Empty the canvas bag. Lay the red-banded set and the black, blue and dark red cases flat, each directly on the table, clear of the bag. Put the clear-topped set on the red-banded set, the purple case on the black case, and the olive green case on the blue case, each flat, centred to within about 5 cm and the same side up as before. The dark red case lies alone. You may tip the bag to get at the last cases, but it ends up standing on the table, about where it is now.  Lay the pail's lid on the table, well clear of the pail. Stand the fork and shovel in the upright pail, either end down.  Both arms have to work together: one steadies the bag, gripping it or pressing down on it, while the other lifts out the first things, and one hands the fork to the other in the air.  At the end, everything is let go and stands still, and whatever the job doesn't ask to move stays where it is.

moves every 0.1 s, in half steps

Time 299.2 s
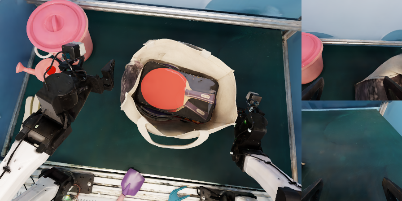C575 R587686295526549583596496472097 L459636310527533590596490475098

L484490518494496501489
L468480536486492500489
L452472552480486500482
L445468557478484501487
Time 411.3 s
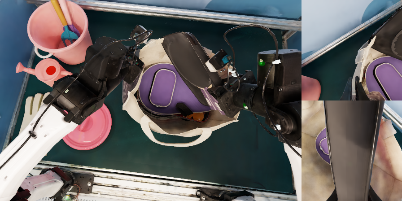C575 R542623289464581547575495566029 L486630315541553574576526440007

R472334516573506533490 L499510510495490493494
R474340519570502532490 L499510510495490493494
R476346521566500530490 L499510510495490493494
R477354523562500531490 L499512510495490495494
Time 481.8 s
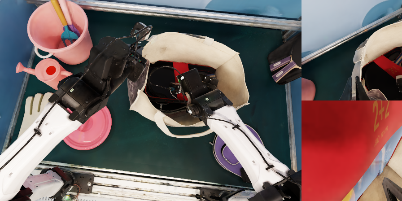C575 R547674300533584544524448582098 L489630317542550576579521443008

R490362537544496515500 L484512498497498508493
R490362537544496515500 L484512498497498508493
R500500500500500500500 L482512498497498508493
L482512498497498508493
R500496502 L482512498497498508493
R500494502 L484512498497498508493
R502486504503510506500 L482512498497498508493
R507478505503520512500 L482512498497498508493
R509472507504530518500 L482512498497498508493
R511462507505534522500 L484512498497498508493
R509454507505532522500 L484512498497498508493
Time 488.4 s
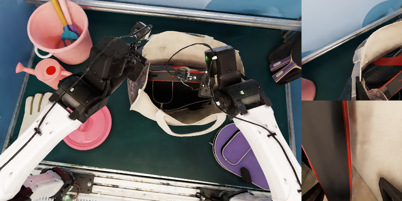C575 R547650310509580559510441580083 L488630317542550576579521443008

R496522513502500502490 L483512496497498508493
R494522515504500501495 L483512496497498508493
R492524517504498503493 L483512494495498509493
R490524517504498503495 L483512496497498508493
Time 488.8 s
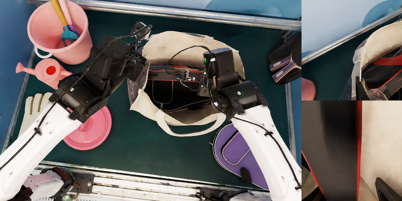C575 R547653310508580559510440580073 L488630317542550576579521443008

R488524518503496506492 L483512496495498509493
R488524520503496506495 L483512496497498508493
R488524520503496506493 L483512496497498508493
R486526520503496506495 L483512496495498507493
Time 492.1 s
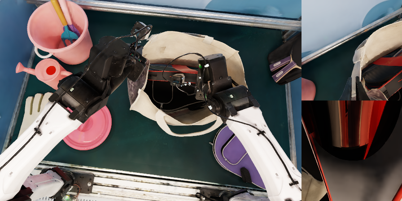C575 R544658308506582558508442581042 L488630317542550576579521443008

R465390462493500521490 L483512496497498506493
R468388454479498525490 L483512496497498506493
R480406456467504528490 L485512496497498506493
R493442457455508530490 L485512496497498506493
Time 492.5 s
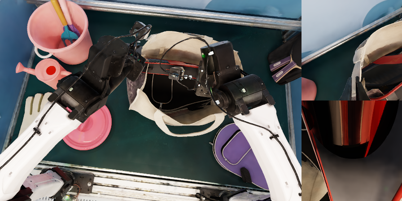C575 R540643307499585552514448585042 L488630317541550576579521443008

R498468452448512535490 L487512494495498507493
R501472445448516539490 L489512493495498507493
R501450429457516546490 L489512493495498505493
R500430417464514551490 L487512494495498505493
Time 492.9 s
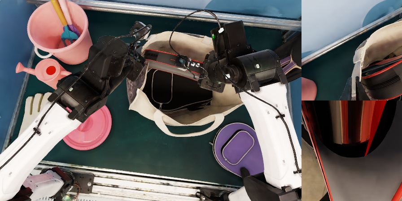C575 R541641307491593536527468591042 L488630317541550576579522443008

R498416418475506558490 L489512493495498505493
R494416420483498560490 L489512493495498505493
R489424429491494562490 L489512493495498505493
R486414433500492564490 L489512493495498505493
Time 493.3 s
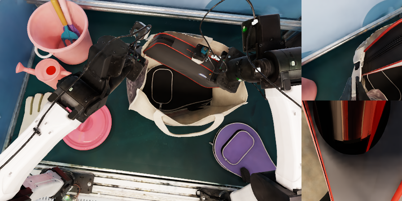C575 R546633304470590532542482589042 L488630317541550576579522443008

R484408437506496566490 L489512493495498505493
R481408448510500567490 L489512493495498505493
R477404464514506567490 L489512493495498505493
R475400477516510567490 L489512493495496505493
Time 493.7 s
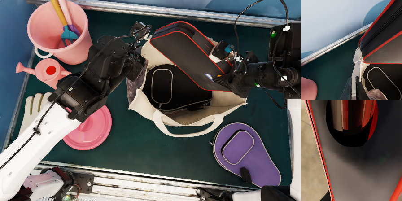C575 R549629300453580536552493585042 L488630317541550576579522443008

R472382481522512566490 L489512493495496505493
R475358493532518565490 L489512493495496505493
R486326500548520561490 L489512493495498505493
R489332509552516548490 L491512493495498505493
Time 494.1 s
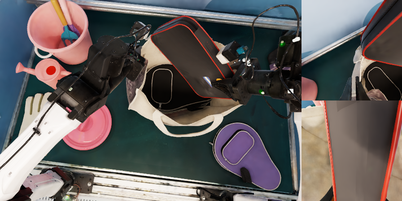C575 R547624296441571540560505580041 L487630317541550576579522443008

R494346517551510538490 L491512493495498505493
R500336516558510533490 L491512493495498505493
R504348481554504528490 L491512493494496503493
R511342460558502525490 L491512493494496503493
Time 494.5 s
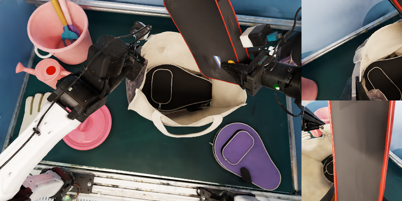C575 R551609302441552562570496571041 L487630317541551576579522442008

R535338455565504518490 L491512493494496503493
R545344456568504510490 L491512493494496503493
R549370470563504500490 L491512493494496503493
R550398484556506493490 L491512493494496503493
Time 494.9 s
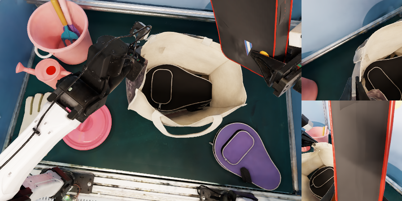C575 R561593301447530579578481560041 L487630317541551576579522442008

R553426502549510486490 L491512493494496503493
R556442511546514480490 L491512495494496503493
R553458520541518473490 L491512495494496503493
R554468530540524467490 L491512495494496503493
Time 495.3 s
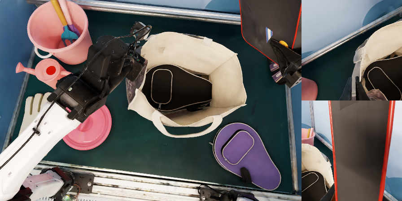C575 R570591305455521587582471550041 L487630317541551576579522442008

R547484537537524459490 L491512495494496503493
R543500541531526458490 L491512493494496503493
R540514545525526457490 L491512493494496503493
R540522549521524455490 L491512495494496503493
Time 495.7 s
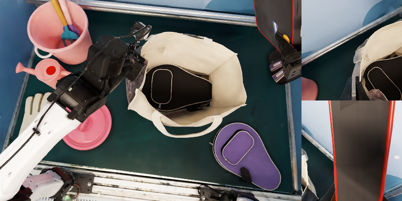C575 R578598314471518594581453534041 L487630317541551576579522442008

R534524546519520455490 L491512495494496503493
R536522546517518456490 L491512495494496503493
R540518543517514456490 L491512495494496503493
R537508542517512458490 L491512493494496503493
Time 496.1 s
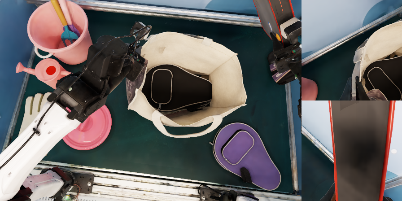C575 R583610322483523596575441528041 L487630317541551576579522442008

R539506540517508458490 L491512493494496503493
R539504538517506458490 L491512495494496503493
R541506539515502458490 L491512495494496503493
R543512539513502458490 L491512495494496503493
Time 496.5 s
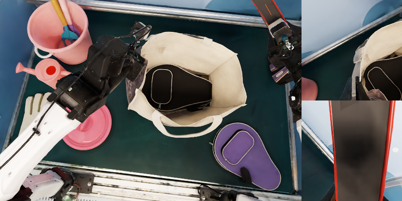C575 R588620330488525596566430526041 L487630317541551576579522442008

R547512539511502458490 L491512493494496503493
R547516535511502458490 L491512495494496503493
R542516533511500458490 L491512495494496503493
R540514531511500458490 L491512495494496503493
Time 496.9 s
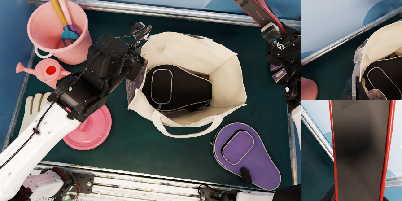C575 R595632336493529596556422528041 L487630317541551576579522442008

R536522528511498456490 L491512495494496503493
R533530524511498454490 L491512495494496503493
R531534522511496454490 L491512495494496503493
R529536521511496454490 L491512495494496503493
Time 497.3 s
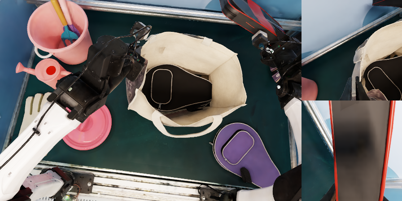C575 R599643340496531595544415529041 L487630317541551576579522442008

R525536519512496452490 L491512495494496503493
R522532517514494452490 L491512493494496503493
R518530518514494450490 L491512495494496503493
R517530520516494450490 L491512495494496503493
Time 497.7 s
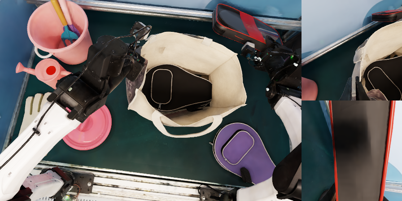C575 R602658342500533594528410532041 L487630317541551576579522442008

R515526520516494452490 L491512495494496503493
R511526523516492454490 L491512495494496503493
R507526527516492454490 L491512495494496503493
R503522526518492464490 L491512493494496503493
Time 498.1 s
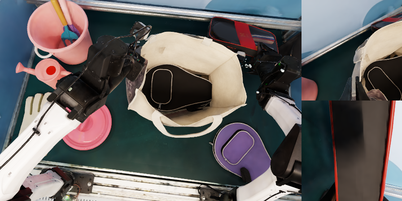C575 R605674344503533594509406532041 L487630317541551576579522442008

R503520522517494472490 L491512495494496503493
R502518516514494480490 L491512495494496503493
R500516514512496486490 L491512495494496503493
R497514512511496491490 L491512495494496503493
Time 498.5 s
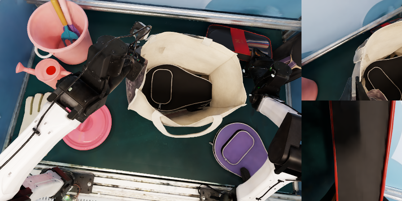C575 R605685344504533594504405532041 L487630317541551576579522442008

R497514510507496493490 L491512495494496503493
R497510508497496492522 L491512495494496503493
R495516505483496494522 L491512495494496503493
R496526497465496494528 L491512493494496503493
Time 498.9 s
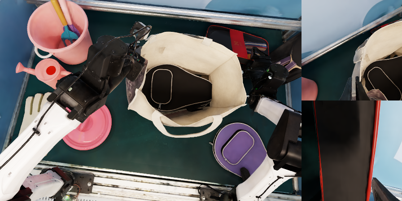C575 R606688345504532595504405532064 L487630317541551576579522442008

R495534491451496496508 L491512493494496503493
R493532477451494494506 L491512495494496503493
R491530459455494495500 L491512495494496503493
R489520445465494494500 L491512495494496503493
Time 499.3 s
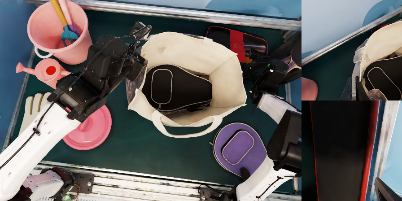C575 R605692343503547588505412547071 L487630317541551576579522442008

R492506438475494493500 L491512495494496503493
R490496433483494494500 L491512495494496503493
R492494434485494494500 L491512495494496503493
R496472438487496494500 L491512495494496503493
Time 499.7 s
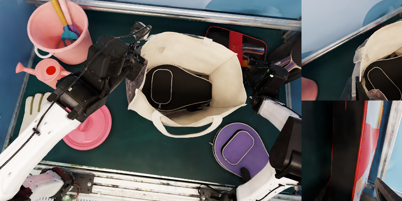C575 R603693335503551586504414551072 L487630317541551576579522442008

R501450443489496493500 L491512495494496503493
R502430447491496495500 L491512495494496503493
R497434444487494496500 L491512495494496503493
R494472448482494498500 L491512495494496503493
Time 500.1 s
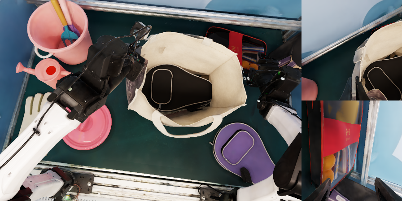C575 R605679332505545589502410545072 L487630317541551576579522442008

R488512451474492501500 L491512495494496503493
R487542457470494504500 L491512495494496503493
R487552459470494504500 L491512495494496503493
R489544463472494503500 L491512495494496503493
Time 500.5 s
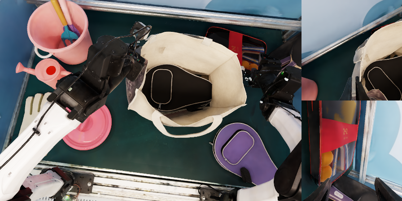C575 R605676330505545589502411545072 L487630317541551576579522442008

R490538465476494501500 L491512493494496503493
R490536467476494501500 L491512495494496503493
R490534469476494501500 L491512495494496503493
R490532471478494503500 L491512493494496503493
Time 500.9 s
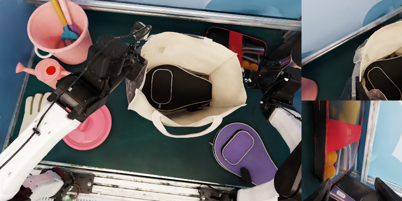C575 R604677329504548588500412548072 L487630317541551576579522442008

R491528475480496502500 L491512495494496503493
R493526479484498504500 L491512495494496503493
R494526483486500504500 L491512495494496503493
R494524487488500503500 L491512495494496503493
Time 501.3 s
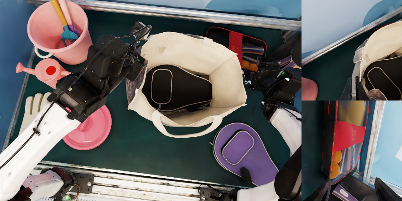C575 R604678327503552585500415552072 L487630317541551576579522442008

R497518490492500503500 L491512495494496503493
R497510494 L491512495494496503493
R500504498 L491512495494496503493
L491512495494496503493
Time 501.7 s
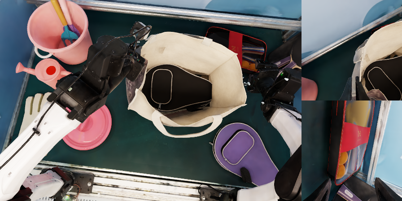C575 R603680326502555584501416555072 L487630317541551576579522442008

L491512493494496503493
L491512495494496503493
L491512495494496503493
L491512495494496503493
L491512495494496503493
L491512495494496503493
L491512495494496503493
L491512495494496503493
R503492496508504515500 L491512495494496503493
R507484491514508529500 L491512495494496503493
R512480484519512542500 L491512495494496503493
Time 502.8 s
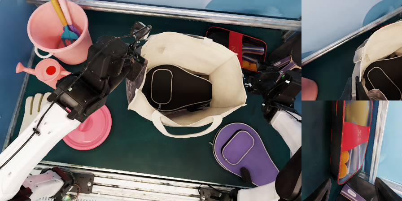C575 R604681324500553585508415553072 L487630317541551576579522442008

R512470484524512547500 L491512495494496503493
R510472483524512549500 L491512495494496503493
R508476481522512552500 L491512495494496503493
R509482479520514552500 L491512495494496503493
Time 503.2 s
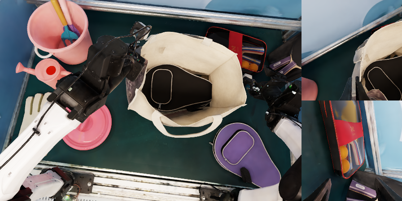C575 R607680319496545589533416544072 L487630317541551576579522442008

R511484478519514554500 L491512495494496503493
R513482478519514554500 L491512495494496503493
R513480478521514554500 L491512495494496503493
R513480478521514554500 L491512495494496503493
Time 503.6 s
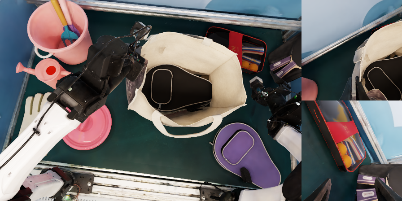C575 R610680314494537593557425534072 L487630317541551576579522442008

R513482476519514554500 L491512495494496503493
R515484478519514552500 L491512495494496503493
R517488478519514554500 L491512495494496503493
R517492478517512554500 L491512495494496503493
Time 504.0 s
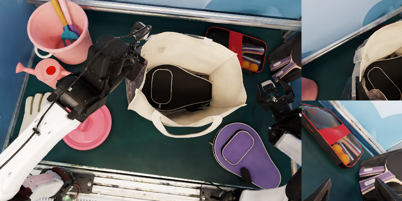C575 R613677310495527596577439521072 L487630317541551576579522442008

R519496477517512554500 L491512495494496503493
R522504479515512557500 L491512495494496503493
R524508481513514557500 L491512495494496503493
R528506484513514557500 L491512495494496503493
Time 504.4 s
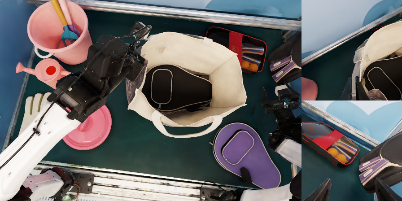C575 R617676306496520598589457512072 L487630317541551576579522442008

R533500486515514555500 L491512495494496503493
R539496493517514554500 L491512495494496503493
R544494497519514554500 L491512495494496503493
R549492502519514552500 L491512495494496503493
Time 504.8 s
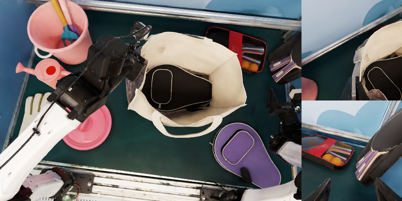C575 R623675303501511599599484501072 L487630317541551576579522442008

R553486508520514552500 L491512495494496503493
R556484511522514550495 L491512495494496503493
R556488513522514552495 L491512495494496503493
R548506512516514550500 L491512495494496503493
